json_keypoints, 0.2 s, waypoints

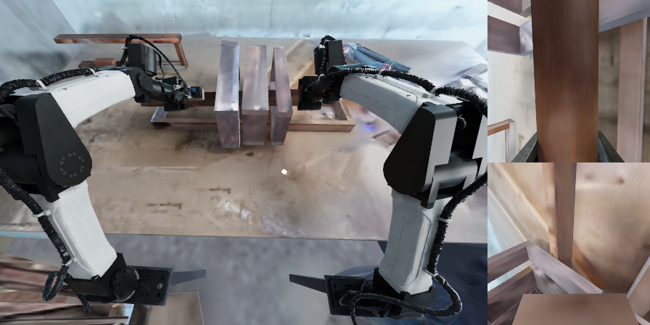R 589 -178 118, 64 15 -75, -76 -4 -65, 53. L 566 228 125, 59 -40 -70, -77 -3 -64, 46. Camera 50 3 550, 51 3 -86, 4 -100 -1
{"right": {"points": [512.0, -196.0, 208.0, 616.8, -176.6, 141.8, 561.6, -179.3, 94.0]}, "left": {"points": [494.7, 276.2, 208.8, 540.6, 227.3, 104.1, 591.2, 228.9, 146.1]}}

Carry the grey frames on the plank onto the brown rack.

{"right": {"points": [509.9, -197.6, 192.7, 593.5, -176.2, 107.8, 568.2, -176.7, 88.7]}, "left": {"points": [495.0, 275.3, 204.7, 555.4, 225.8, 113.0, 571.1, 226.0, 125.4]}}
